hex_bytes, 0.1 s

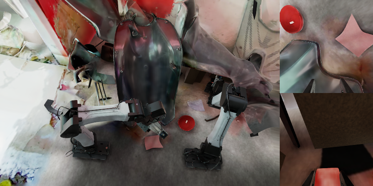R 527 978 658, 28 43 86, 94 5 -34, 40. L 82 832 307, 36 92 13, -68 35 -65, 40. Camera 990, 1 86 51, 100 -2 0

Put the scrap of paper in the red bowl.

7CF80579C88B8087BA9DA80080080080080080093C
